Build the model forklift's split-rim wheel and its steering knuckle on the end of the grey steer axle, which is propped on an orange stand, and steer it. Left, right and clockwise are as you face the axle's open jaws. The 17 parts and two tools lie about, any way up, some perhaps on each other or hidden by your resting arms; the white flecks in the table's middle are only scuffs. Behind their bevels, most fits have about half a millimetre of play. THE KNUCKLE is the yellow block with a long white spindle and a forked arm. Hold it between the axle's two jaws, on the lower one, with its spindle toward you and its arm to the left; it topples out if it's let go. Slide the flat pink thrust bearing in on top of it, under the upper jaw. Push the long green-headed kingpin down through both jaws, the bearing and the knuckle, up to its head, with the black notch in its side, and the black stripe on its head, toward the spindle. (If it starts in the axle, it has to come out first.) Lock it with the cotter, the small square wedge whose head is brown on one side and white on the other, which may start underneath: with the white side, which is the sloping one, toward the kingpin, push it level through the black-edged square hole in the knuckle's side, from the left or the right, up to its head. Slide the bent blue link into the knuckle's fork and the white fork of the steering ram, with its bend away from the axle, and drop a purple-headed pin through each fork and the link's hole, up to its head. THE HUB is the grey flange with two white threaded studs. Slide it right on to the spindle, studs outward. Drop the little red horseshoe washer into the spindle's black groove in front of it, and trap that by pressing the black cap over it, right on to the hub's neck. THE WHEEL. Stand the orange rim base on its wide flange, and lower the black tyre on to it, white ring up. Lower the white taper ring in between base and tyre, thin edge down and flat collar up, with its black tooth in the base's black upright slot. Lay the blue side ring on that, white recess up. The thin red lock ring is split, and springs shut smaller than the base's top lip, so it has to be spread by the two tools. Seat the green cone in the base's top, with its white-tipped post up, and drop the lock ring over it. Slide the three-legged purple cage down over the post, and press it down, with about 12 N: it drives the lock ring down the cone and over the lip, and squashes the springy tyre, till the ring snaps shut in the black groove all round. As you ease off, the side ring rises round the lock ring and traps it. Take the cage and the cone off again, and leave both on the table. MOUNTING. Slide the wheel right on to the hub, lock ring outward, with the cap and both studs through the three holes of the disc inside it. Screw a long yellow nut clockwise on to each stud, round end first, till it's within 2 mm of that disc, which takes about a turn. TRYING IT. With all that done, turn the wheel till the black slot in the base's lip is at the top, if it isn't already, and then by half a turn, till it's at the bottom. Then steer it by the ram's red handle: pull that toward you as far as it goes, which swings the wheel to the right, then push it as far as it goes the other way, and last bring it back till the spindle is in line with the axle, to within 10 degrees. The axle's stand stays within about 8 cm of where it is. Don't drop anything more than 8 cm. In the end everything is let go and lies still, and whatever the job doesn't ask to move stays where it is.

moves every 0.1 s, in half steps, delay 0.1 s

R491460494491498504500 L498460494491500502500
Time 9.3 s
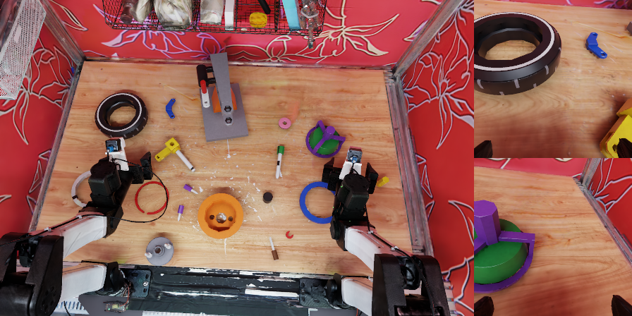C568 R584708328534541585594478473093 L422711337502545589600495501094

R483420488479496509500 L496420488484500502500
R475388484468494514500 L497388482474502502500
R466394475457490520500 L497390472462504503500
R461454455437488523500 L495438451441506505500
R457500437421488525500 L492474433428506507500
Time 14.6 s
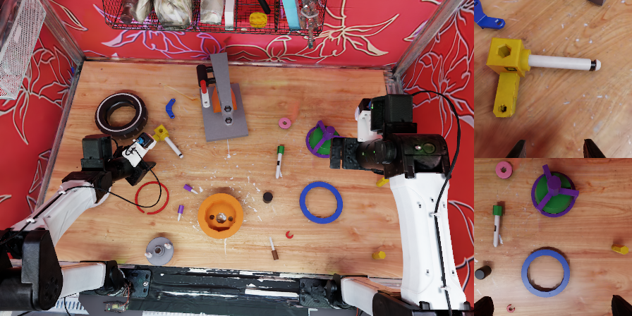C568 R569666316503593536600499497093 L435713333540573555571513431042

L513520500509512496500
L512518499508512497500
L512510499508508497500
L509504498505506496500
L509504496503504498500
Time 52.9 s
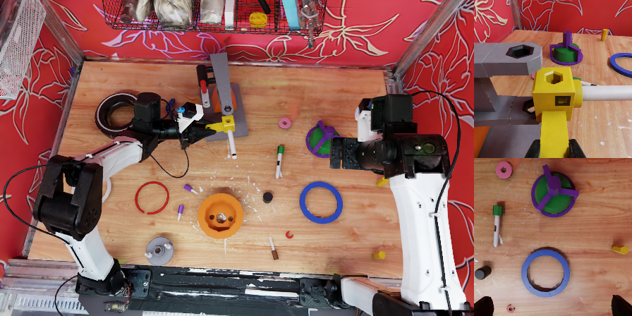C568 R569666316503593536600499497093 L485694348595525518519501402020

L519490458496510498490
L519492458496510498490
L520492457496512498490
L520492457496512498490
L517492462496512498490
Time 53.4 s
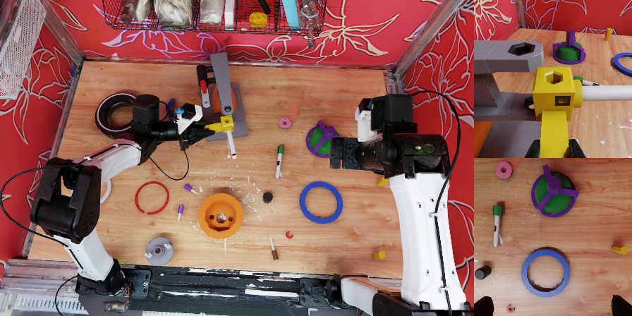C568 R569666316503593536600499497093 L485694348595525520521501402020

L515492471498510497490
L511490482500508497490
L504486489502506496490
L502486496502504496490
L500490497
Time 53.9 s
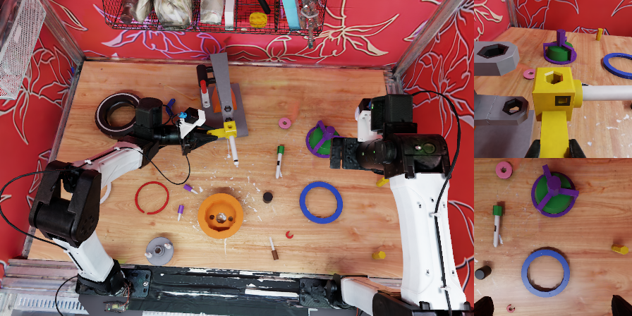C568 R569666316503593536600499497093 L487694344595525516517499402020

L500496500
hold
hold
hold
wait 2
L497498512
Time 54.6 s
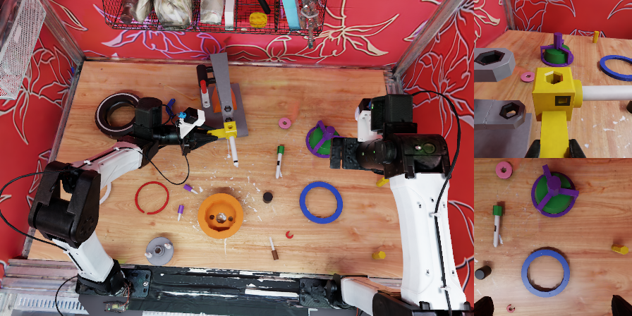C568 R569666316503593536600499497093 L487693343596524515516499401020

L495498519502500503490
L495498526
L494500532
L491510534
L489524536
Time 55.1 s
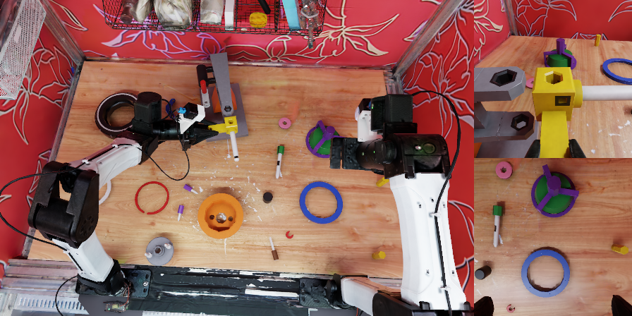C568 R569666316503593536600499497093 L487689346596523516515502401020

L489532536492500503490
L489532536492498503490
L486528538494494505490
L483528543498492507490
L482528549499488508490
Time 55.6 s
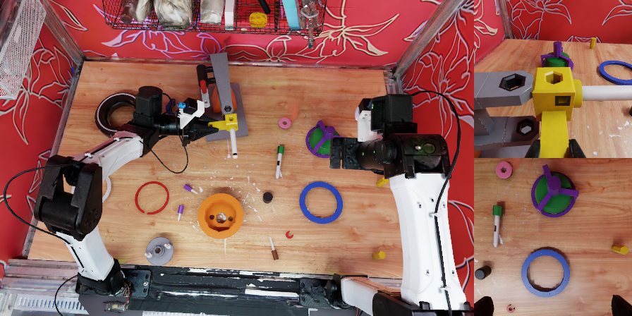C568 R569666316503593536600499497093 L488689347597521510510500401020

L482528552499488508490
L480532553499486508490
L480536553500484510490
L477536553500480510490
L477534553500480510490
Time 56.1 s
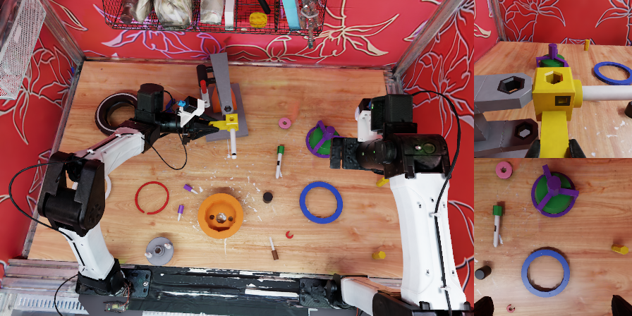C568 R569666316503593536600499497093 L488689348598520505506499400020

L477534553500478510490
L477534553500478510490
L477534553500478510490
L477534553500478510490
L477534550498478511490
L477532550500476513490
L476532548498476514490
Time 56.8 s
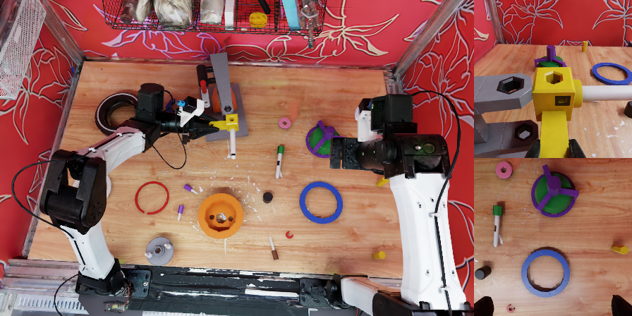C568 R569666316503593536600499497093 L488689348598518503504500400020

L476532548498476514490
L476532548498474514490
L478532547498474514490
L478532547498474514490
L476532548499474516490
L476532548498474514490
L476532548499474516490
L476532548498474514490
L500500500500500500490
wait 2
L498502504
L498502504
L498502504
L498502504
L498502504
L498502504
L501504494500496503490
L502506486
L502506486
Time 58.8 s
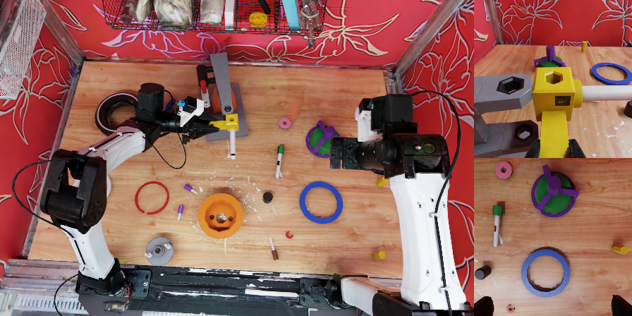C568 R569666316503593536600499497093 L488689348598518503503500400020

L499510483496492505490
L500506480498490507490
L500502477499490506490
L504492469501494504490
L506492468501494504490
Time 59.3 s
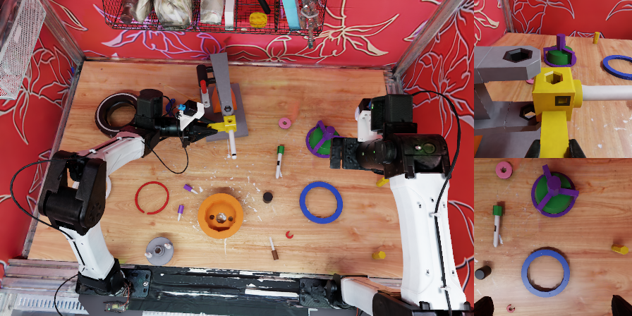C568 R569666316503593536600499497093 L487694349597522511512499401020

L507496467498496504490
L510496467
L513496468
L515496466496506501490
L515496466496508501490
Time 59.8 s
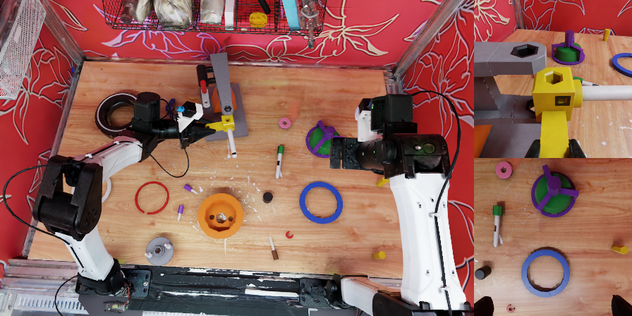C568 R569666316503593536600499497093 L485694349595525519519501402020

L515496466497508500490
L515496464496510501490
L511496469497508500490
L513496475497508500490
L509498483499506498490
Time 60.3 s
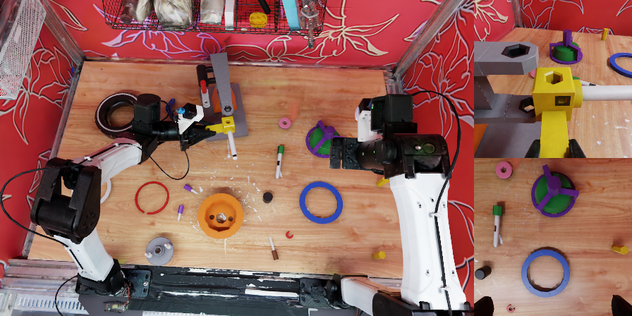C568 R569666316503593536600499497093 L486694347595526518519499402020

L504494492
L500492497
L499490498
L500492500
L500494500
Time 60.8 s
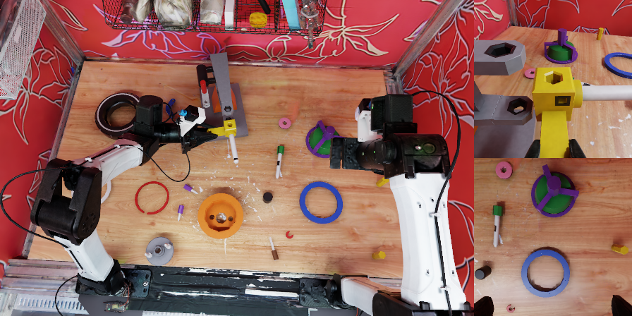C568 R569666316503593536600499497093 L486694345595526516517498401020

L500496500
hold
hold
hold
hold
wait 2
